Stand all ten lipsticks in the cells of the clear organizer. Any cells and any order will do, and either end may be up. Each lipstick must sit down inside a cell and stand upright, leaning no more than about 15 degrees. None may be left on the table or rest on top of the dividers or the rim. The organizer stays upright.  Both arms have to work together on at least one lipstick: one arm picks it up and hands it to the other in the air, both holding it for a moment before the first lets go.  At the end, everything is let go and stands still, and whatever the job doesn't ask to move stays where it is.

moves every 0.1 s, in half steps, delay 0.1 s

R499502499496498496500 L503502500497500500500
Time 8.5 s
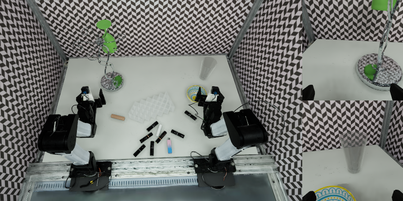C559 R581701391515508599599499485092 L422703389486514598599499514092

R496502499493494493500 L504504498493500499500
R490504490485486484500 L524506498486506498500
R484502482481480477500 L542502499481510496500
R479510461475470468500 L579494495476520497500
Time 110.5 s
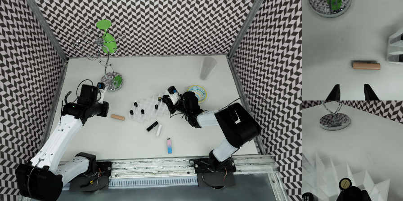C559 R520713384431537562567500575019 L444694360511583555598501478030

R503520497494500495490
R503518500494500495490
R501516499496500496490
R501516499496500496490
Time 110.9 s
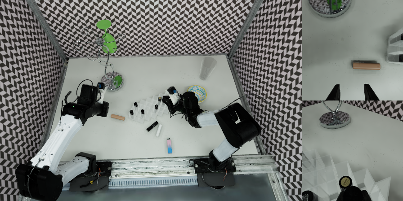C559 R520713384431538561567501575019 L444694360511583555598501478030

R501516499496500496490
R503514500
R501516499496500496490
R501516499496500496490
R501516499
R503516500
R503516500
R501514499
R501512499
R500512500
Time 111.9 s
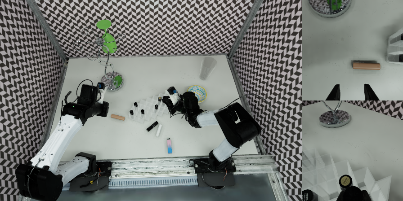C559 R520714384431539561567501575019 L444694360511583555598501478030

R500512500
R500510500
R501510501
R501510501
R500510500
R500510500
R500510500
R501510501
R501510501
R501510501
R500510500
R500510500497500497514
R500508500497500497510
R500506500499500499507
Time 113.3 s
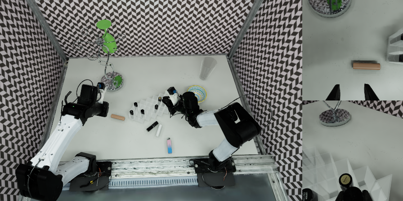C559 R520714384431540561567501575030 L444694360511583555598501478030

R500506500
R501506501
R501506501
R500506500
R500498500501500499500
R500490500
R500470500508500497500
R501448499513500495500
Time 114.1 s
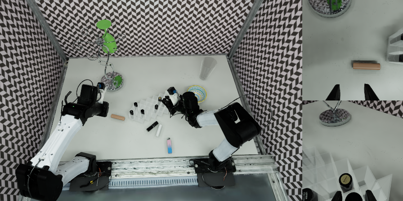C559 R521715384431540561567501575029 L444694360511583555598501478030

R501414496524500492500
R498394493529498486500
R488394481529494475500
R481404471526492464500
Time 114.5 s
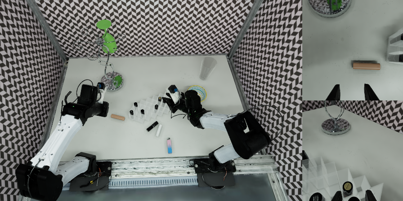C559 R520699383431534565565490575029 L444694360511583555598501478030

R474416454521488454500
R473428441519486447500
R482458437512484440505
R491484437508484433505
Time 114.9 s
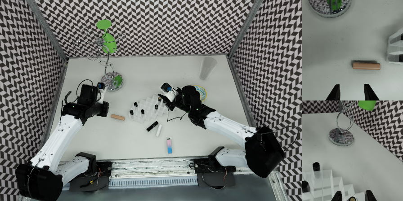C559 R512682375431536563554468578030 L444694360511583555598501478030

R498524438499480419505
R499548436494476410500
R498568438491472401500
R499590439488468396500
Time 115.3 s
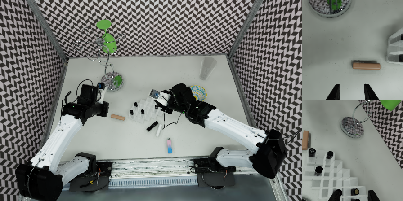C559 R507682366440559554529452583035 L444694360511583555598501478030

R507606440485466393500
R515606443485464393500
R521598446487460394500
R525590447487458397500
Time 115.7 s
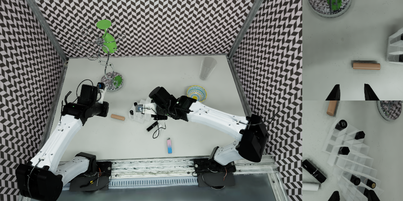C559 R503697358467586539488455589035 L444694360511583555598501478030

R527582448488458404500
R527576451489458410500
R526568458489460421500
R523562467489464430500
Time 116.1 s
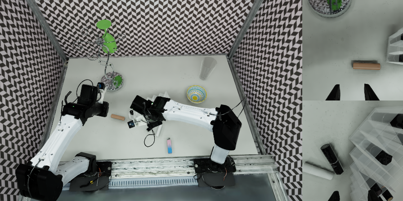C559 R500710351498595530455472585035 L444694360511583555598501478030

R520556475491472442500
R516552480491478454500
R516538485493484463500
R518526490493488472500
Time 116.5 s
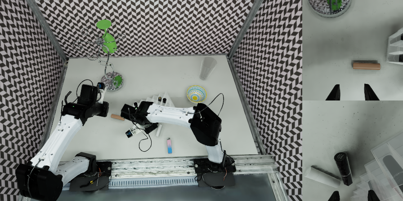C559 R499720349514595526442486580035 L444694360511583555598501478030

R518508492497490480500
R520500491498492484500
R521496492498494484500
R520498491498494484500
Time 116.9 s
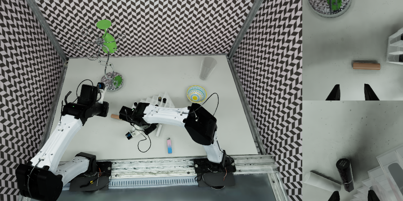C559 R499721349516595526440488579035 L444694360511583555598501478030

R520498491498494484500
R518498492498494484500
R518498492497494486500
R520498491497494486500
R520498491497494486500
R520498491497496486500
R520498491497496486500
R520498491497496486500
R520498491497496486500
R520498491498496487500
R518500492498496487500
R514502494498496490500
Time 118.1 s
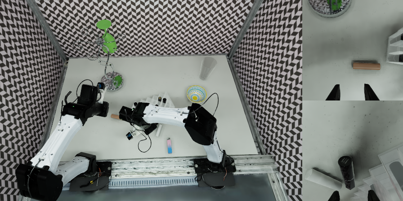C559 R500721349518595526439490579035 L444694360511583555598501478030

R513502495500496492500
R510502495500498492500
R510502495500498492500
R510502495498498493500
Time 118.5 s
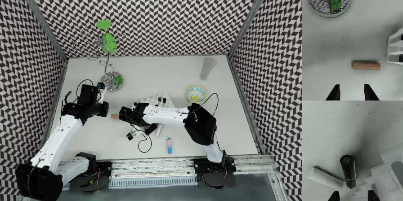C559 R500721348519595526439491578035 L444694360511583555598501478030

R508502497498498493500
R508500497500498494500
R508500497500498494500
R508500497500498494500
R508500497498498493500
R506506497498498496500
R500512500
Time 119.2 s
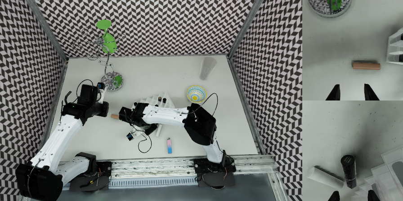C559 R500721348519595526438491578035 L444694360511583555598501478030

R498522496496494493500
R498532493495492490500
R498538493494490489500
R497540494494492489500
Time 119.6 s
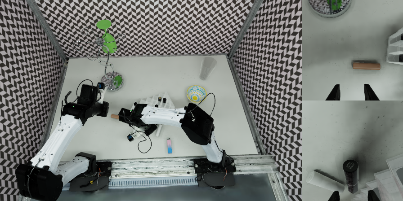C559 R500725348523594525436496577035 L444694360511583555598501478030

R499538499494494489500
R499536501495498490500
R499528501496498493500
R500520500
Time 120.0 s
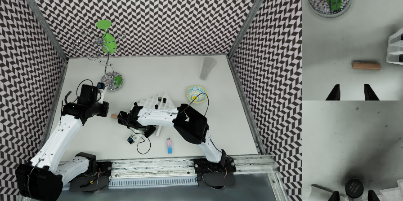C559 R500731348528593523435501576035 L444694360511583555598501478030

R499510501
R499506501
R500504500
hold
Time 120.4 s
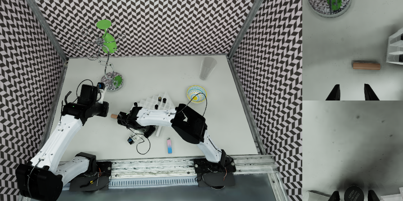C559 R500732348528593523434501575035 L444694360511583555598501478030

hold
hold
hold
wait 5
R500498500500502500475
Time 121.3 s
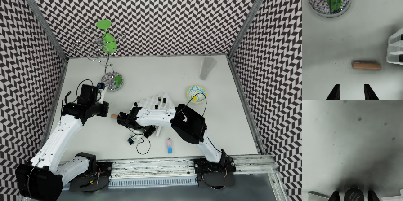C559 R500732348528593523434502575035 L444694360511583555598501478030

R500498500500502500475
R500500500500502500486
R503500500500502500491
R504500498501502499491
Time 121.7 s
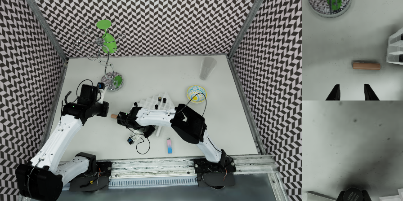C559 R500732348528593523434502575019 L444694360511583555598501478030

R504500498501502499491
R500490500503504506490
R496482502505506513490
R489460506509514528490
R483438509514522546490
R484406515519532567490
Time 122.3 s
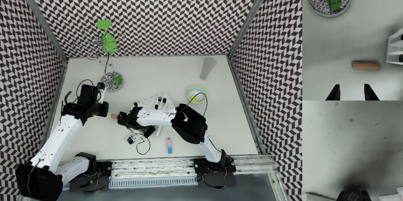C559 R500730348523594524436496577019 L444694360511583555598501478030

R482382522522540581490
R494372527523548593490 L500496500502506504500
R498374528522550600490 L501492501503512508500
R509384525517550601490 L514488500506528517500
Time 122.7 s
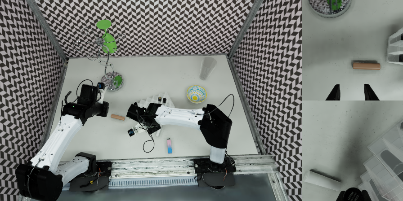C559 R503713350492594533459467585019 L444694360511583555597501477030

R509386525518550604490 L525484499508540527500
R508390527516550608490 L549484497508558535500
R508392529515548613490 L565484495508570541500
R505394535512548616490 L580492490506582547500
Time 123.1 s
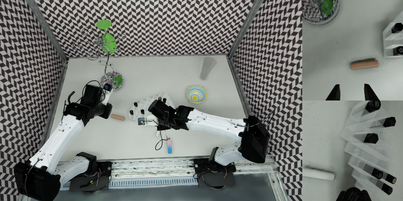C559 R510701352462581545499451587019 L451693359515582555588515454030

R503394541512546618490 L589502484504588551500
R496392548511544623490 L594508476504590551504
R496392554510542624490 L594510470506592552500
R496404562505538617490 L594510464509592552505
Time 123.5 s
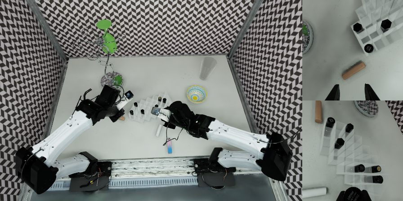C559 R515695357443556560542458580019 L467694355521585548552532421033

R501412564504534610490 L595512463510592551500
R500430555503526596490 L593514459512592552500
R501446545501518583490 L592516457512592552500
R498468531499512565490 L590520453514592552500
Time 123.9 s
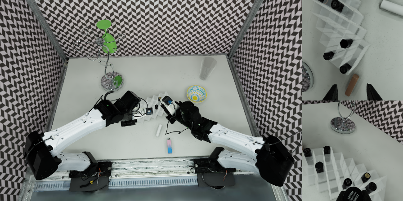C559 R518695366438536569568482571019 L484697348522588541500542409036

R499480524497508552490 L589522452514592552500
R495480514500504538490 L589526446516592553500
R496482507502502530490 L589530443516592553500
R496472504505500524490 L586536438519592553500
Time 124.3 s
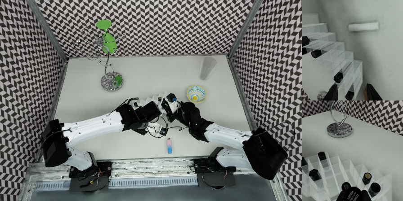C559 R518699369436533570573495568019 L501701338521590537449542425036

R496466502508500521490 L583542432519592553500
R499464501509500520490 L577548430517586552500
R497464500510500518490 L573552428516582550500
R500466500509500517490 L557554433514572546500
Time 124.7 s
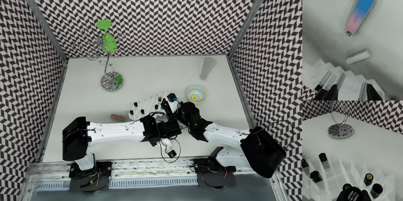C559 R518699369435531570573497569019 L516708326517592536414532461036

R500470500508502515490 L543556439514564543500
R500470500508502515490 L528556452511548538500
R500470500508502515490 L520554464507536534500
R501470501508502515490 L508544480505524527500
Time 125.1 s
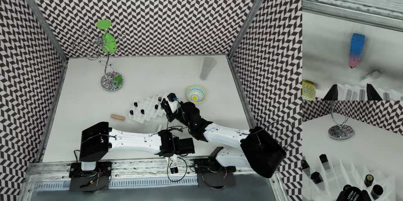C559 R517699369435531570573497569019 L525716317513592537402519488036

R501470501508502515490 L498534490502514521500
R500472500508502515490 L493522496502508516500
R500472500509502514490 L493514499502506513500
R500470500509500514490 L491512497502504513500
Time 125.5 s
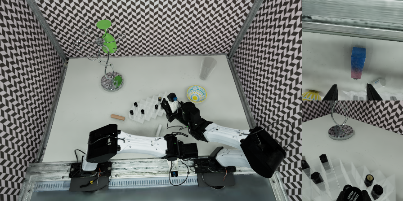C559 R517699369435531570573498569019 L526719316511592537401515493036

R503470500509502514490 L491510497500504511500
R503470500509502514490 L490512496500504511500
R501470499509502514490 L489512498500504511500
R501470499509502514490 L489512498500504511500
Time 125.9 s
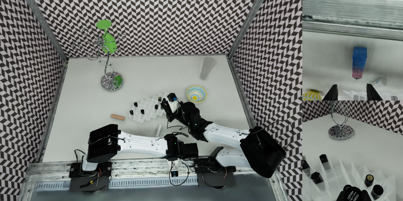C559 R517699369435531570573498569019 L526719316511592537401515494036

R503472500509502514490 L490512496500504511500
R501470501509502514490 L489512498500504511500
R501470501509502514490 L489512498500504511500
R500470500509502514490 L489512498500504511500
R501470501509502514490 L489512498500502511500
R501470501509502514490 L490512496500502511500
R501470501509502514490 L490510496500502511500
R500470500509502514490 L490508496500502508500
R501470501509502514490 L491508497500502508500
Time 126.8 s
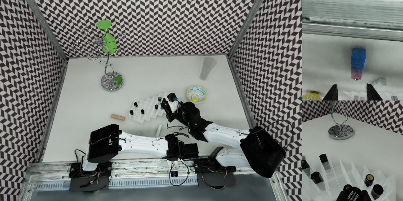C559 R518699369435531570573498569019 L526719316510592537401513494036

R501470501507502512490 L490508499500502508500
R501472501507502512490 L491508497500502508500
R500472500507500512490 L491508497500502508500
R501472501507500512490 L491508497500502508500
R500472500507500512490 L491508497500502508500
R500472500507500512490 L491508497500502508500
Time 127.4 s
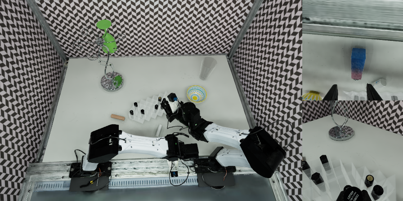C559 R518699369435530570573498569019 L526719316510592537401513494036

R500472500507500512490 L491506497500502506500
R500474500507500512490 L493504499
R500474500506502511490 L496500499
R500474500506502511490 L494500500
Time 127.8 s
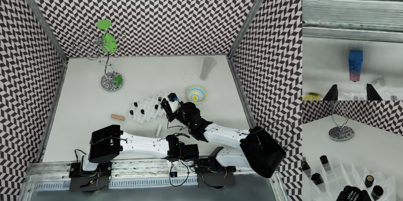C559 R517698369435530570573498569019 L525720316508592537401511495036

R497474503506502511490 L497502500
R495476509506502511490 L499502501
R493478510506502511490 L499504501499498501500
R492480512507502512490 L499506501
R491474513509502514490 L499508501499500504500
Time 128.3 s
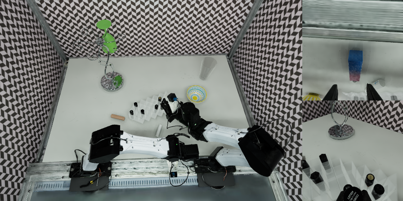C559 R517701369435532569573499569019 L525720316508593537401510495036

R491470513510502515490 L499510501
R493472510509502514490 L499510501
R493472507507502512490 L499510501
R495476506507502510490 L499512501499500504500
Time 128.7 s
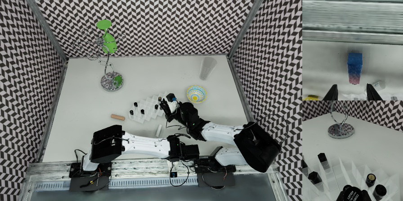C559 R516702370435531569573499569019 L525721316506593537400509495036

R493480507507502507490 L499516501
R495484509507502507490 L497518506499498504500
R493484510509502508490 L496516507499498504500
R492480512510500510490 L497514509
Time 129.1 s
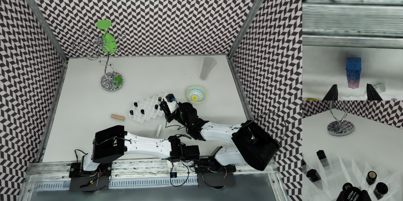C559 R516704371435533569573499569019 L525724316504593537400506495036

R493484510509502508490 L499516507499500504500
R495486509507500507490 L501514501
R495482509510500507490 L504514496499502504500
R495478509510500507490 L504510493
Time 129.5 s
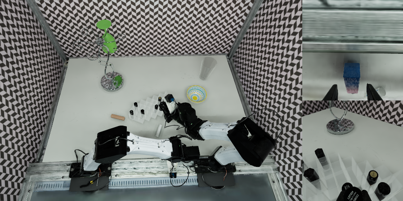C559 R516706371436534568573499569019 L525726316502593537400504496036

R493480507510500507490 L503510497
R493480507510500507490 L500512497499500504500
R495482509510500507490 L497514503
R495482509509500505490 L496516507499498504500
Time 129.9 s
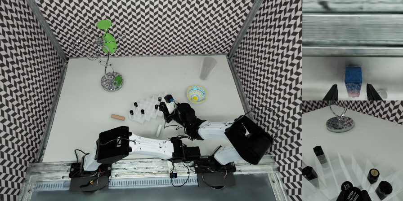C559 R515709371436536568573499569019 L526727316501593537400503496036

R495478509510500507490 L493512510
R493478507510500507490 L496512510
R493482507510500507490 L496514507499498504500
R493484507509500505490 L499516501
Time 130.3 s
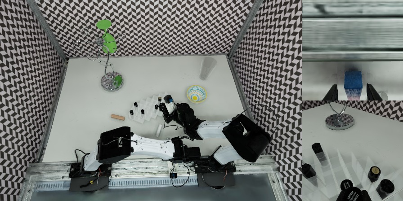C559 R515710371436537568572499569019 L525729316500593537400501497036

R495484509509500505490 L498514496499500504500
R495478509510500507490 L498508496
R495480509510500507490 L499506499
R493482507509500505490 L499506499
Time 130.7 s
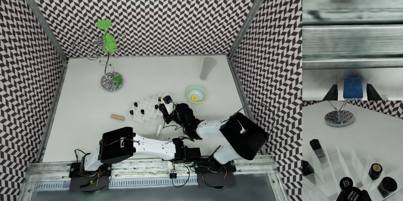C559 R515712371437539567572498569019 L525730316499593537400500497036

R493484507507502507490 L499506499
R493486507507502507490 L499506499
R495486509507502507490 L499506499
R495486509506502508490 L499506499
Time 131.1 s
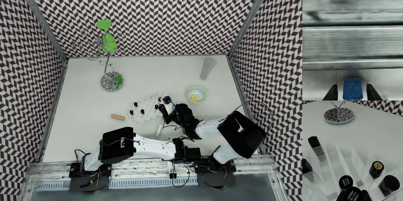C559 R515715371437540567572498569019 L525730316499593537400500497036

R496486507504502507490 L500504500
R499488504503502506490 L499504501
R500490503503502503490
R501496501500502503490
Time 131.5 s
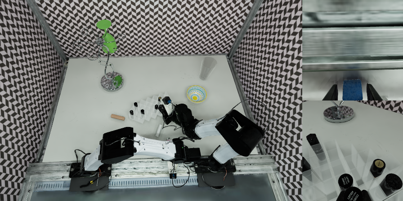C559 R515716371437541566572498569019 L525731316498593537400500497036

R501496501
R501496501
R501494501
R501496501
R501496501
R501494501
R501494501
R501494501
R501494501
R501494501
R500494500
R500494500
R501494501
R503494503
R501494501
R501494501
R501494501
R501494501
R500494500
R500494500
R501494501
R503494503
R501494501
R501494501
R501494501
R501494501501502501514 L500500500501500501474
R501494501501500501511 L500500500501500501474
R501494501501502501508 L500500500501500501486
R500490503 L501500501500500500492
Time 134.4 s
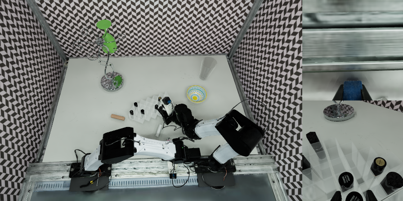C559 R515716371437542566572499569030 L525731316498593537400499497019

R500490503 L500500503500500500492
R500490503 L500500503500500500492
R502482504503502506500 L504492501501496493490
R502474504504502507500 L507484501501490487490
R503458503507502507500 L512464508503478470490
